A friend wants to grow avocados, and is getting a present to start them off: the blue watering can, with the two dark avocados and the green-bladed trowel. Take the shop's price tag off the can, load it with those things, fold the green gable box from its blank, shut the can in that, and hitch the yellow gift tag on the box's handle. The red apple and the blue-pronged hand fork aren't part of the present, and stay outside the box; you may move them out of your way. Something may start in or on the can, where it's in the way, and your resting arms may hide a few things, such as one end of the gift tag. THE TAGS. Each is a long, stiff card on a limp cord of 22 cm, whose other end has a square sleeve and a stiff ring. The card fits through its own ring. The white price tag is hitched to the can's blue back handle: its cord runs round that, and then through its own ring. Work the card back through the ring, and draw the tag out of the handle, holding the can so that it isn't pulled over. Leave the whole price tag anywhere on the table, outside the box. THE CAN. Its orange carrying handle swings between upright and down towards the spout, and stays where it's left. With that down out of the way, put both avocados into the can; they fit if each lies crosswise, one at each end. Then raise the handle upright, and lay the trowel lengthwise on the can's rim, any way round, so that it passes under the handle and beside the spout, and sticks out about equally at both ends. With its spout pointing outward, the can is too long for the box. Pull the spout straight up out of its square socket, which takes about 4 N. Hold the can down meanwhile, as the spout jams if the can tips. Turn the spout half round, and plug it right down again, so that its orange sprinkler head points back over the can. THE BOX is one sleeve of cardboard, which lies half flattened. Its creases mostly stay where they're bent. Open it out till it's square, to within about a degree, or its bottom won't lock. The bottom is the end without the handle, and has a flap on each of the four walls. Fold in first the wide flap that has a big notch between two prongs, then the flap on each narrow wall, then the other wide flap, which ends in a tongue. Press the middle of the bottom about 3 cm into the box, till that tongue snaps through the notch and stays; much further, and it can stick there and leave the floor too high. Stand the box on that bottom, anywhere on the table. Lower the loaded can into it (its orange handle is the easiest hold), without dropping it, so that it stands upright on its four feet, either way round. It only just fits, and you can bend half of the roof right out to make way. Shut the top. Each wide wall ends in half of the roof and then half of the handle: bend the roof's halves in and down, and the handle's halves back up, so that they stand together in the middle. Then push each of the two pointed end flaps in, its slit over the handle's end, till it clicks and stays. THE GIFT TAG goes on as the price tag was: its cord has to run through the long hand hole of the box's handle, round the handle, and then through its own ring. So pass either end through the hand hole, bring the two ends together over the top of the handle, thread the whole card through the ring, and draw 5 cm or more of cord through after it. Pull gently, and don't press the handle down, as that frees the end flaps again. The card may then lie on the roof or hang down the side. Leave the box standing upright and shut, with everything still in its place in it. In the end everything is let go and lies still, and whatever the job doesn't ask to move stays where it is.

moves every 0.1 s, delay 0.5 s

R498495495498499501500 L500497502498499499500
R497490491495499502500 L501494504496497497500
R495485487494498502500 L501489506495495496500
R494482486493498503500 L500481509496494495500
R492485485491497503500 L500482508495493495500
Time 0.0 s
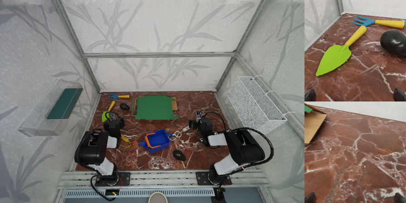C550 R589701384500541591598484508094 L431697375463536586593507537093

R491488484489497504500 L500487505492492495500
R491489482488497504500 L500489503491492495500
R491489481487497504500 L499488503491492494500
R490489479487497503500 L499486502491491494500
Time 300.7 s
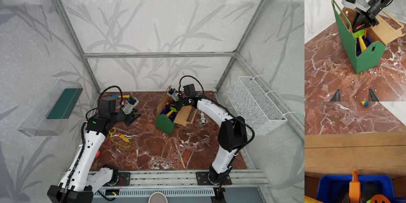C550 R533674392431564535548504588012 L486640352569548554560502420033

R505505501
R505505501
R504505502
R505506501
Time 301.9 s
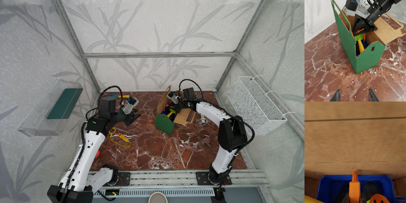C550 R533679393430562536548502588012 L486640352569548554560502420033

R503504500
R502504500
R502504500
R502504500
R502504500
R502504500
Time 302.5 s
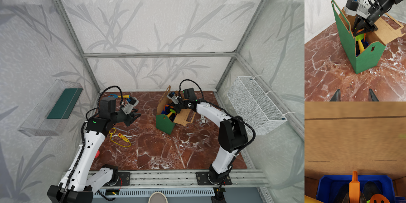C550 R533679392430561537548501588012 L486640352569548554560502420033

R502504500
R502504500
R502504500
R502504500
R502504500
R501502500500500499520
R500500500500500500520
R500500500499500500517
R501502498497501500500
R501503497496501500500
R501503497496501500500
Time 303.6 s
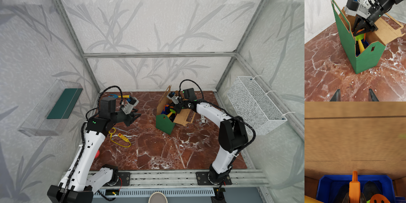C550 R533679392430561537548501588013 L486640352569548554560502420033

R508494492495501500500
R515486488495502500500
R522478484495502500500
R523472480495501501500
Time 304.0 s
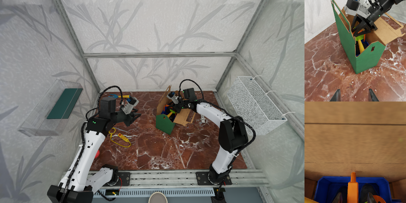C550 R533678393430560539546497589031 L486640352569548554560502420033

R527475476494500501469
R531480474493499501468
R528486475492498501487
R529490473492498501500
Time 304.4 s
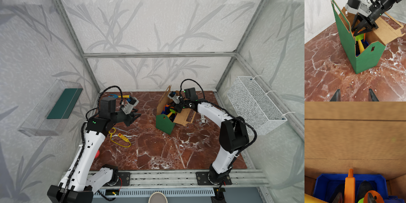C550 R536676393431560540547496588031 L486640352569548554560502420033

R530492471492497501500
R534492469492497502500
R525495473492497502500
R523497471491497502500
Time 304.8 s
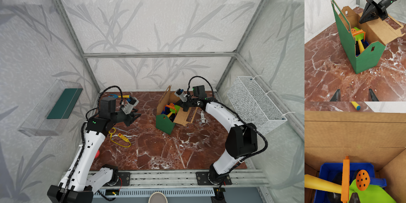C550 R546668390432559543549494587000 L486640352569548554560502420033

R524497470491497503500
R530494468491497503500
R521494473492498503500
R519493473492497504500
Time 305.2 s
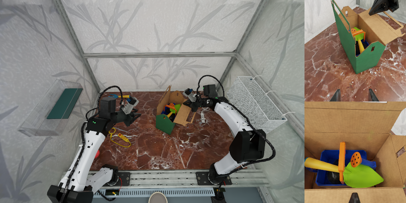C550 R561662386433559545551493586000 L486640352569548554560502420033

R520492472493496504500
R525490472493497505500
R529501475496501507500
R523512476497502511500
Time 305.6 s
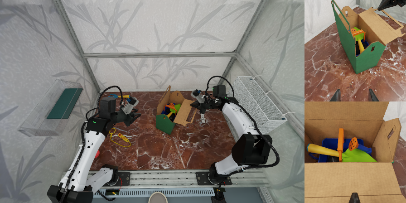C550 R570662381434561544551493586000 L486640352569548554560502420033

R512515479497502511500
R506520486498503512500
R503521493501504513500
R503524495502505514500
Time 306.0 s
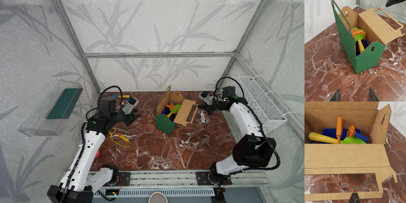C550 R580661378435561544551493586000 L486640352569548554560502420033

R506524498502507514500
R503520502502507513500
R500517504502506513500
R492513507501504512500 L506504512500506500492
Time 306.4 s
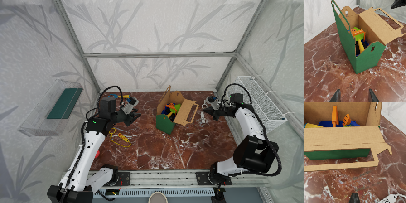C550 R588667373434557549555493583000 L486640352569548554560502420033

R486511509500503511500 L511508525501511500492
R476510513499502510500 L516510536502516499484
R466511516497501509500 L518503539505518498484
R461514519495501508500 L519494536508519497486
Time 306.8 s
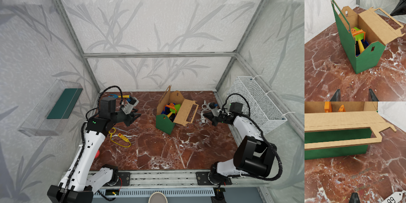C550 R591677372434550556561493579000 L486640352569548554560502420033

R462517523494503506500 L519489534510520496490
R475518518492504505500 L514489523509516496493
R478506517492505504500 L513494522508516497500
R479492516492505504500 L514496523506516497500
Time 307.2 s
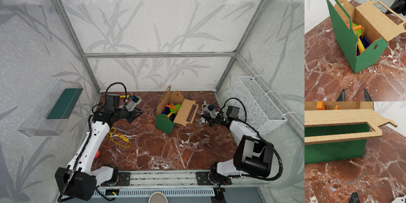C550 R588681375433543561564492576000 L489648360573552544553496416017

R479478515492504504500 L516497529505518497500
R480466514493503504500 L515504528502518497500
R490474510493504503500 L510504514501514498500
R489475505491504503500 L509502509500513498500
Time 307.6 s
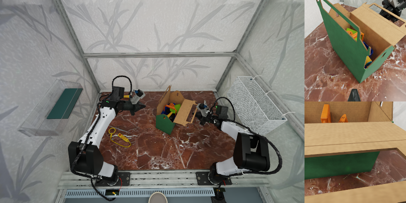C550 R576684380430540559562492578000 L494649371580549533540498408000

R486474503490503503500 L509500509500513497500
R487480503490503503500 L508496508501511497500
R484477505492502503500 L508504507498511497500
R482480506491503503500 L508506506497511498500
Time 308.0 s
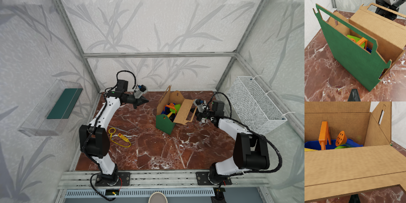C550 R570676385431539561563491577000 L499651382585547524526502403000

R477482508491502502500 L509502510498512498500
R475485511491502502500 L509505508497511498500
R483497508491503502500 L508506504496511498500
R491507505489503502500 L507505501495510497500
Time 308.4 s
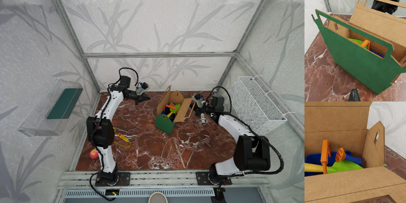C550 R567667388431539561564492577000 L502652388587546517516504401000

R497512502489503502500 L507503500495509497500
R497511502490503502500 L508504497494509497500
R497509502491502502500 L513506496496509497500
R497508502492502502500 L518508495498510495500
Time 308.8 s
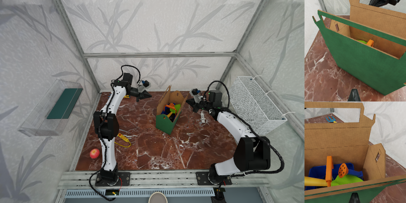C550 R561659390431538561563491577000 L504653395588546510508506401000

R497508501492502502500 L524511488495508497500
R497508501492502502500 L527509485492507498500
R497508501492502502500 L520505486492505499500
R496508501492501502500 L518505488493503499500
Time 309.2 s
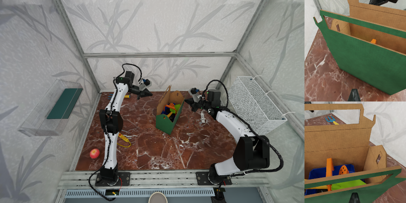C550 R560659391431539561564493576000 L505655400589545505501508400000

R496508501492501502500 L514507488493501499500
R496507501493501501500 L512507489493500499500
R497505501494501501500 L513495488497500498500
R497503501495501501500 L512480490502500497500
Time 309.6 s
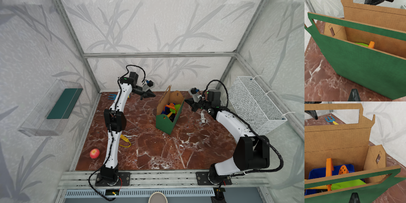C550 R560659391431539561564493576000 L512657399589545499495509401000

R497503502495501501500 L511476489504500497500
R497503502495501501500 L510478490503500497500
R497503501495501501500 L509484490
R497503501495501501500 L509487491
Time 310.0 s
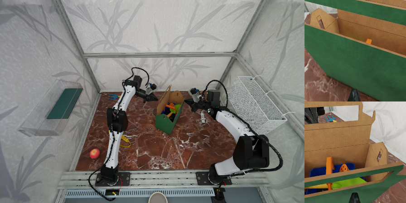C550 R560661391432540561565495576000 L516666397589546494493499400000

R497503501495500501500 L506487492
R497503501496500501500 L504485493
R497502501496500501500 L501483493
R497502501496500501500 L501483492
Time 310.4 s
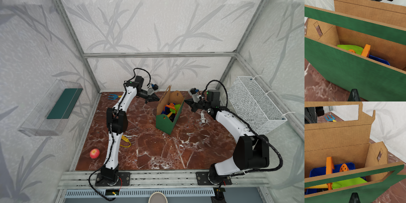C550 R560661391432540561565496576000 L519664396589544495493501400000

R497502501496500501500 L501484492
R497502501496500501500 L500484492
R497502501496500501500 L500484492
R497502501496500501500 L500484491
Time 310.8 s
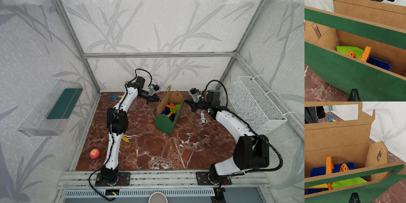C550 R560661391432541561565496576000 L521665396590544495494501400000

R497503501496500501500 L500484491
R498503500497500501500 L500484491
R498502500 L500484492
L500484492
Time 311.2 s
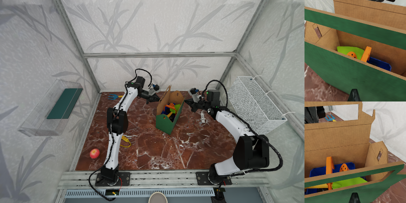C550 R560661391432541561565496576000 L521665396590544495494501400000

L500485492
L501489493
L501491493
L501491493
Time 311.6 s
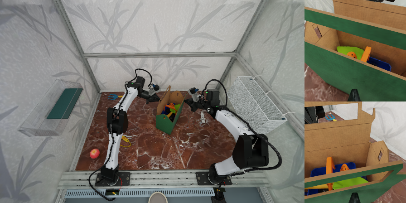C550 R560661391432542560565498576000 L521665396590544495494502400000

L501491493
L501491493
L501491493
L501492494
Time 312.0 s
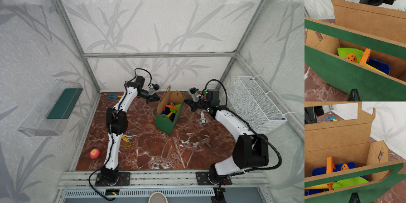C550 R559661391432542560565499576000 L521663395590543496494503400000

L500495495
L499499497
L499501498
L499501499
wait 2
R496499503 L504500497
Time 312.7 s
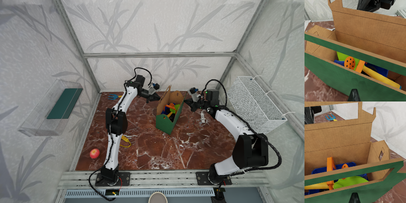C550 R559661391432542560565499576000 L521661394590543496493503400000

R492499505 L509498494
R488499508 L513498492
R487500509 L516496493
R488500510 L516497495
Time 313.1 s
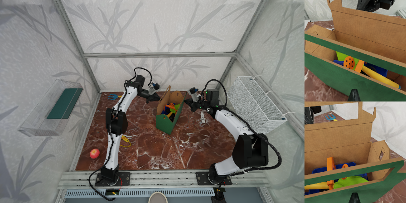C550 R559661391431542559565499576000 L521661394590543495493503400000

R489500510 L515499497503499500500
R491500510 L515502497503498500500
R492500509 L514503499503498500500
R492500509 L513503499503499500500
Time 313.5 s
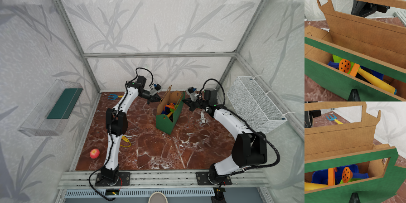C550 R556662392431543558564500577000 L523661391590543493493500400000

R492501509 L513504501503499500500
R492502510 L513507500
R492503509 L512509499
R495502507 L509507500
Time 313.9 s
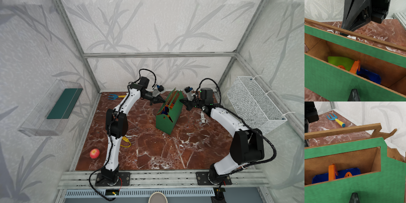C550 R552663394431544558564501577000 L528661388590543493493500400000

R497502506 L508506501
R497503506 L508507501
R498504506 L507507501
R498506505 L508509501
